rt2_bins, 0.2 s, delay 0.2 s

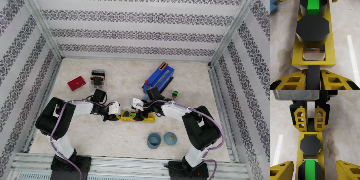R 278 -4 81, 2 78 -62, 100 0 3, 50. L 272 78 30, 1 -76 -65, -100 -1 -1, 12. Camera -121 -27 954, 53 2 -85, 5 -100 1

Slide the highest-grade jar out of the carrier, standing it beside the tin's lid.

0 129 128 129 128 128 128 117 128 128 128 128 128 128 255
